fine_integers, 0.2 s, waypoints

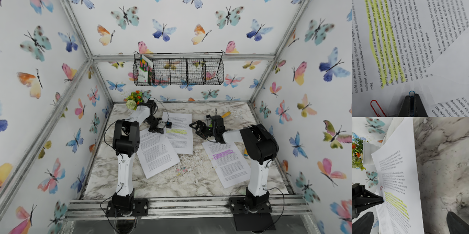R 437 -66 61, 49 73 -47, -4 -52 -85, 94. L 421 151 59, -5 -42 -90, -95 29 -8, 7. Camera -122 73 873, 63 -2 -77, -2 -100 0
43667,-6563,6139,-20730,3454,-5168,9426,42122,15074,5898,16527,-22682,4646,677

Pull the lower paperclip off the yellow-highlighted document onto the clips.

44148,-6105,5825,-20516,3576,-5374,9448,42600,15338,6684,17153,-23191,4801,260
